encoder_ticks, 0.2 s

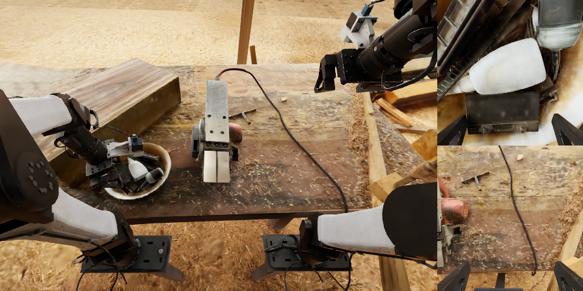R joints -13 76 98 -83 -6 -12, 276 -275 318, 49 0 -87, 0 -100 0, 95. L joints 26 83 51 -60 8 93, 206 302 68, 2 -14 -99, -92 -38 3, 95. Camera -85 1 561, 63 -1 -78, -1 -100 1
1903,2913,3160,1104,1979,1912,95,2341,2994,2624,1366,2140,3105,95

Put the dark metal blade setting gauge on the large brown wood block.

1903,2913,3160,1104,1979,1912,95,2331,3007,2600,1421,2135,3083,95
